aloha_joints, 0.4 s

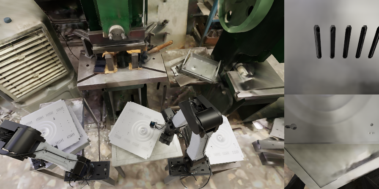R joints 20 105 24 -3 -5 -44, 194 -165 -84, 6 13 -99, 89 -45 0, 85. L joints 71 110 40 -23 -2 39, 76 481 -68, -4 -3 -100, 51 -86 0, 82. Camera -123 0 880, 54 -3 -84, -4 -100 1
[1.234, 1.915, 0.707, -0.402, -0.033, 0.687, 0.87, 0.341, 1.830, 0.421, -0.059, -0.096, -0.768, 0.90]

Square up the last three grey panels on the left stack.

[1.178, 1.967, 0.805, -0.405, -0.017, 0.671, 0.87, 0.341, 1.830, 0.421, -0.059, -0.096, -0.768, 0.90]
